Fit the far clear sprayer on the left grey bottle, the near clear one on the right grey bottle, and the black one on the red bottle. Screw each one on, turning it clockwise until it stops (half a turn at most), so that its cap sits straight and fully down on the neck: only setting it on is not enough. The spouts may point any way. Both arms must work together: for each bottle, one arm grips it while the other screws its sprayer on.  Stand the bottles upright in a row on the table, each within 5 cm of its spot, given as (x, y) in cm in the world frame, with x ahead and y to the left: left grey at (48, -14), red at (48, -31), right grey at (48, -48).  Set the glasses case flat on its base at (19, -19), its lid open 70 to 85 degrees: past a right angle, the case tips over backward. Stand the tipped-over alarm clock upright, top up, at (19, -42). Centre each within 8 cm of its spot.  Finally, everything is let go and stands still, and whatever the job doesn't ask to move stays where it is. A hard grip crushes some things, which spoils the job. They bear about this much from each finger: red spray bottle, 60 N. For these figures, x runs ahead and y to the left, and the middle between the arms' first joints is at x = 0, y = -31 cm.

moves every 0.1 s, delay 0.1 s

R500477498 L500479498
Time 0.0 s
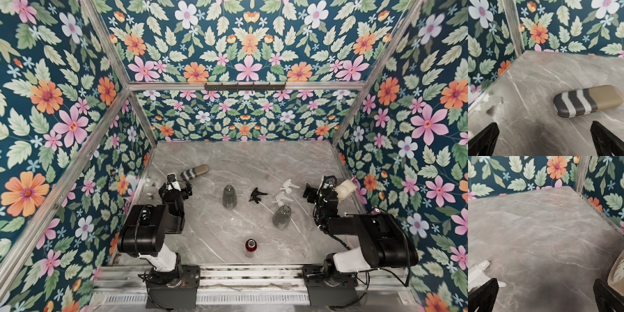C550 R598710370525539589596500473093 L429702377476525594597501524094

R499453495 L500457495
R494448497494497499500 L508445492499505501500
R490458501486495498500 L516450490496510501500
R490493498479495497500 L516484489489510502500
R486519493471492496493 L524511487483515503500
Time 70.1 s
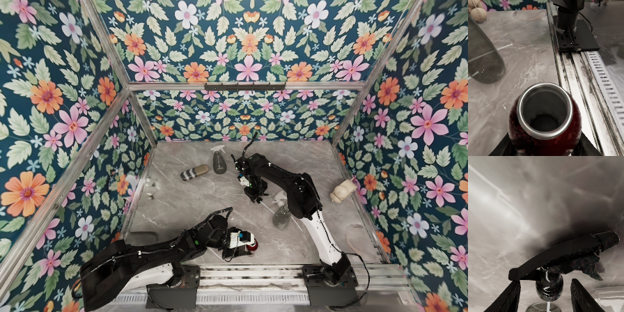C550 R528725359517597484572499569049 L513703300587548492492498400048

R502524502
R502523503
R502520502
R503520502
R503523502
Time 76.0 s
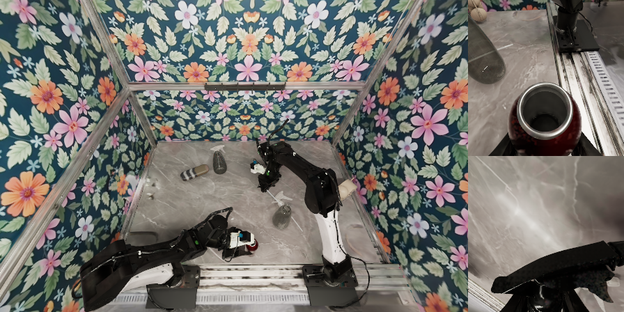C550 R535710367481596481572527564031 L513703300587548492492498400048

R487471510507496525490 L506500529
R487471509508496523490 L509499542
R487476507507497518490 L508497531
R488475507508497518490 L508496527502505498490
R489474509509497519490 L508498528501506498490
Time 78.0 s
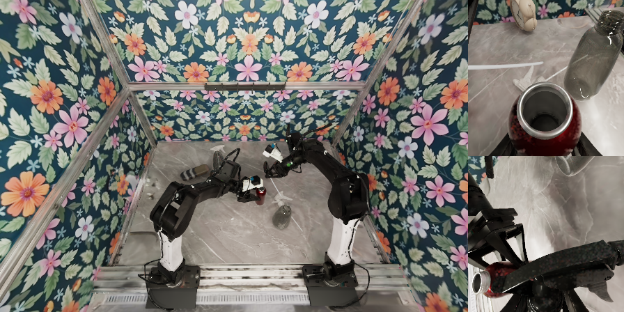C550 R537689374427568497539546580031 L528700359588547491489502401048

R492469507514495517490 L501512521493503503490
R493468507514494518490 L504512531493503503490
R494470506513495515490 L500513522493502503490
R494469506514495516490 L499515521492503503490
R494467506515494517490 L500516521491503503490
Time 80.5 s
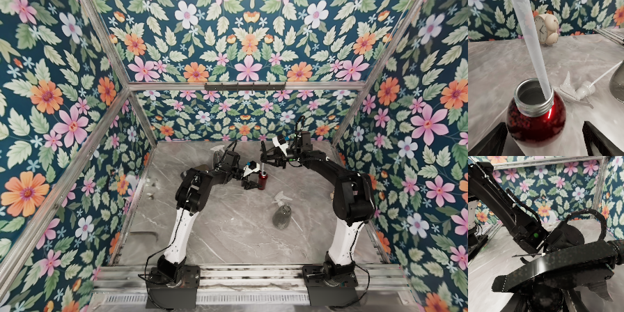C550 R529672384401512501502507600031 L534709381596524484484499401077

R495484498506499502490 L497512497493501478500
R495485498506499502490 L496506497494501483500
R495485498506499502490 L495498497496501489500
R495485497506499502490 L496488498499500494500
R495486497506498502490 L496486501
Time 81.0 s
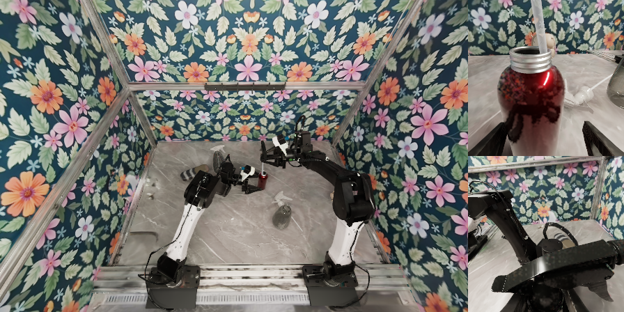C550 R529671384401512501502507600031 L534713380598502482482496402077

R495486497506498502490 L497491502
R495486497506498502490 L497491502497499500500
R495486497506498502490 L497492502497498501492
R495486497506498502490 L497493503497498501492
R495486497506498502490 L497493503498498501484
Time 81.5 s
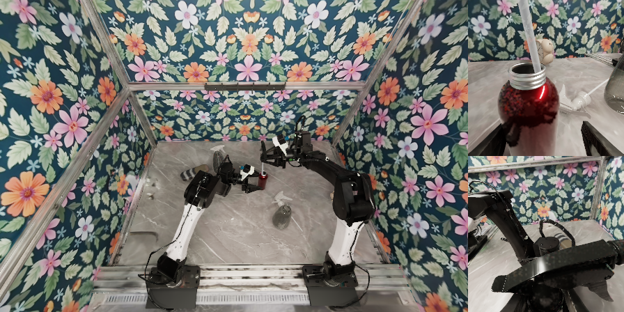C550 R529671384401512501502507600031 L534711379598501481481497402072

R495486497506498502490 L497495503497498501484
R496486497505499501490 L497496503497498501484
R497488497504499501490 L497496503497498501484
R499491498503499501490 L497496503497498501484
R500494500 L497496503497498501484
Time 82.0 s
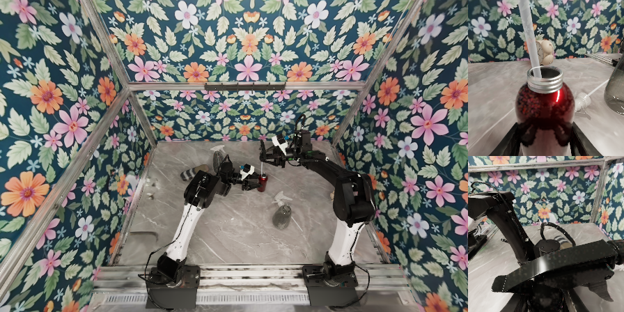C550 R528669384401511501501503600031 L534711379598500481481498402048

R500496500 L497496503497498501492
R500496500 L497496502497498501492
R500496500 L498497502498498501492
R500496500 L499499502
R500496500 L499502501
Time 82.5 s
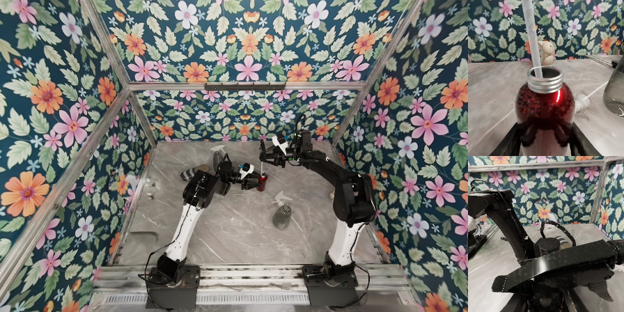C550 R528669384401511501501503600031 L533709380598501481481496402047

R500496500 L499502501
R500496500 L499502501
R500496500
R500497500
R500498499
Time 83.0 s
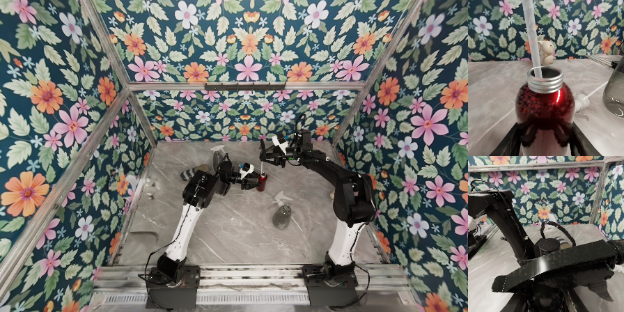C550 R528669384401511501501502600031 L533709380598501481481495402047

hold
hold
hold
hold
R500505498
R501511497501500499490
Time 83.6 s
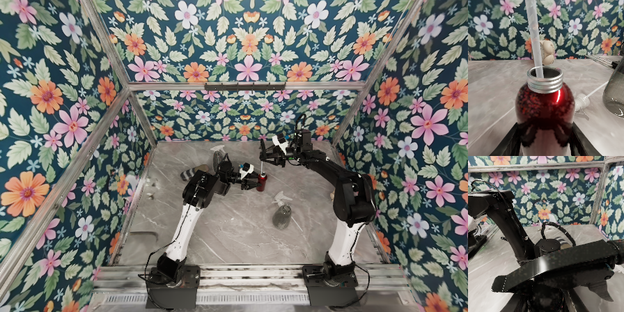C550 R528668384401511501501502600031 L533710380598501482482494402047

R502520495501500498490
R503528493500500497490
R506538492498500497490
R507542493497501497490
R508540494497501497490
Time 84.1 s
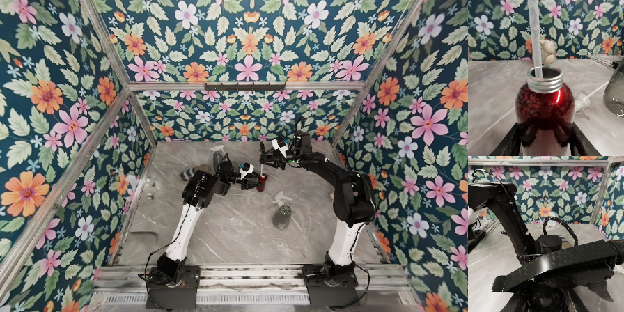C550 R528674382401512500499498600031 L533710380598501482482495402047

R506538496497501498490
R507536499497501498490
R507537500496501498490
R507536501496501499490
R506534500494501499490
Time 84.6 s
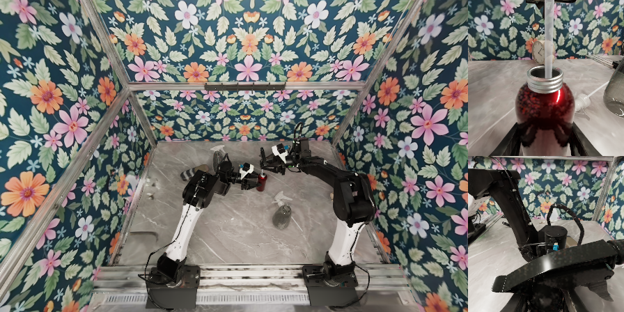C550 R529679380401513499499495600031 L533710380598501482482495402047

R505533500494501499490
R504531501494501499490
R504531501495501499490
R504533500494501499490
R504533500494501499490
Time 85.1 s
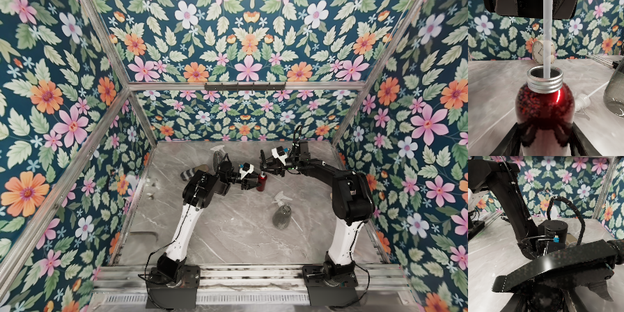C550 R529683380401513500499495600031 L533710380598501482482495402047

R504530500494501499490
R504526500494501499490
R504524500494501499490
R505523500493501499490
R505524499493501499490
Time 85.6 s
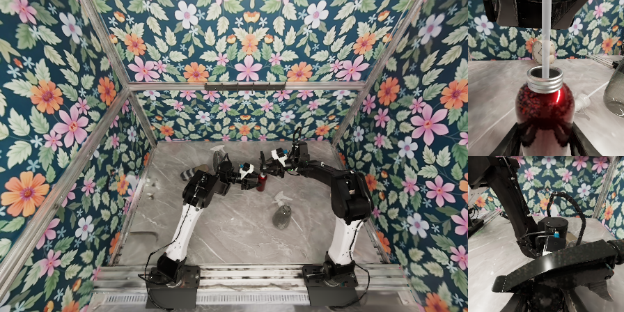C550 R529685380401512500499494600031 L533709380598501482482495402047

R505524499493501498490
R504524499493501498490
R504524499492501498490
R504523500492501499490
R504523500492501499490
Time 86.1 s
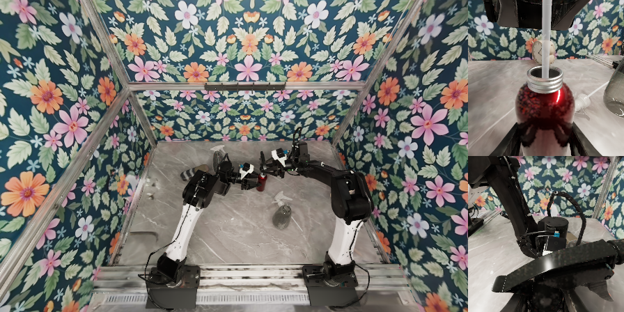C550 R529685380401513500499493600031 L533709380598501482482495402047

R504523500492501499490
R504523499492501499490
R504523499492501499490
R504523499492501499490
R504523499492501498490
R504524499491501498490
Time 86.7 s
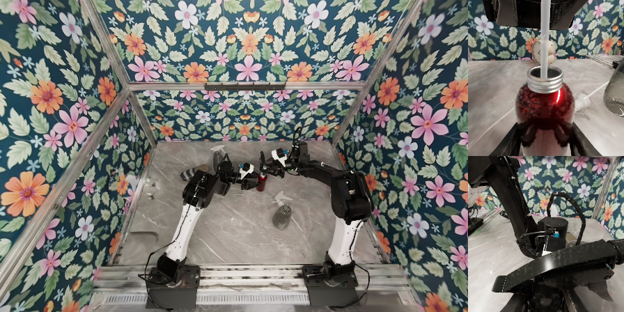C550 R529685380401512500499493600031 L533709380598501482482495402047

R504524499491501498490
R504523500492501499490
R504523500492501499490
R504522500492501499490
R504523500492501499490
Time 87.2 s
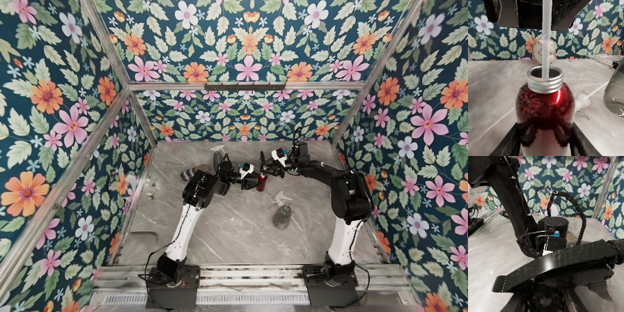C550 R529685380401513500499493600031 L533709380598501482482495402047

R504523500492501499490
R504523500492501499490
R504523500492501499490
R504523500492501499490
R504521499492501499490
R503516499494501499490
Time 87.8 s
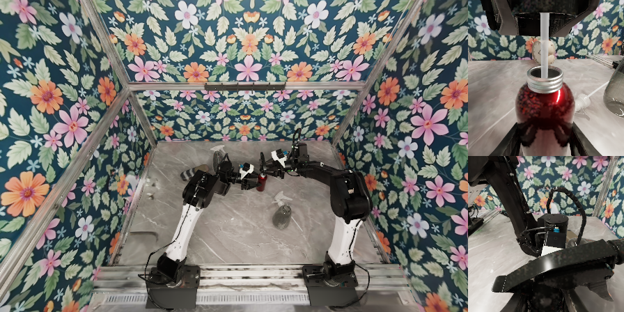C550 R530687380401513500499495600031 L533709380598501482482495402047

R503514499495501499490
R503514499495501499490
R503517498495501497490
R502520498494501496490
R502523498494501494490
R502524500495501493490
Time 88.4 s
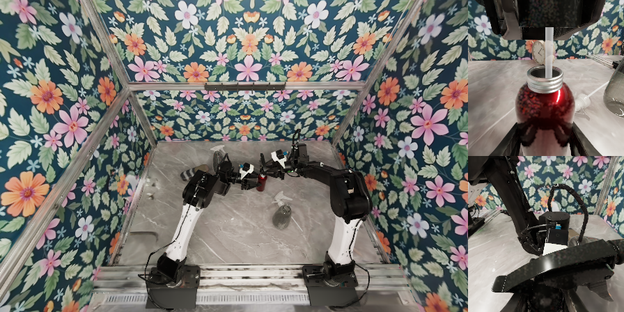C550 R530688379401513499499497600031 L533709380598501482482495402047

R501524501496501492490
R501525501496501491490
R501524500496502492490
R502524501496502494490
R502525500496502495490
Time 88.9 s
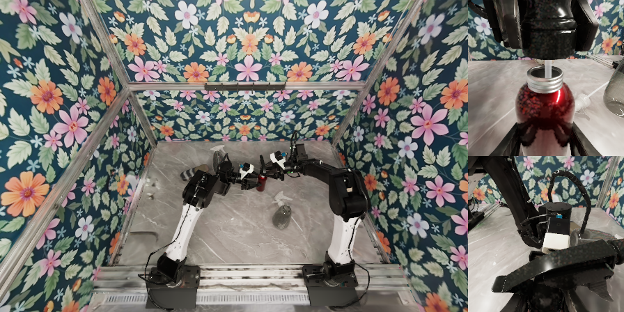C550 R530691380402519499499498600031 L533709380598501482482495402047

R502527500495502495490
R503531499494502494490
R504533498493503494490
R505533497492503493490
R506532496492503493490
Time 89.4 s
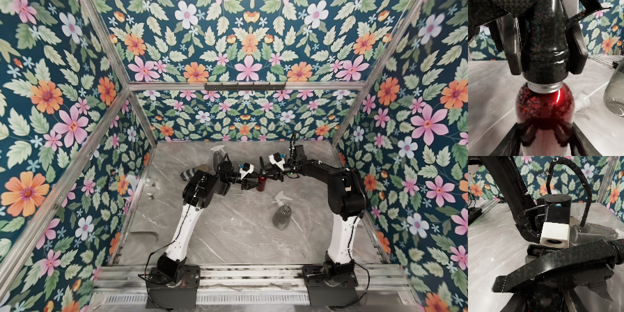C550 R530695380402521500499499600031 L533710380598501482482495402047

R507530497492503496490
R507529498492503498490
R506527497492503501490
R505527496490503502490
R505528496489504502490
